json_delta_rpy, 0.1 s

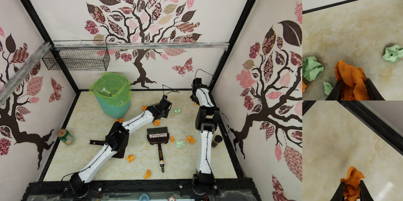R 563 -435 58, 28 -36 -89, -77 -64 2, 24. L 491 -150 55, 66 -23 -71, -35 -94 -2, 37. Camera -127 -53 901, 65 -1 -76, -2 -100 0

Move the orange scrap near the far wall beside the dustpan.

{"right": {"position": {"x": 0.0, "y": 0.0, "z": 0.3}, "grip": 0.00}, "left": {"position": {"x": -0.6, "y": 0.1, "z": -0.4}, "rotation": {"roll": 0.0, "pitch": 0.1, "yaw": -0.3}, "grip": 0.01}}
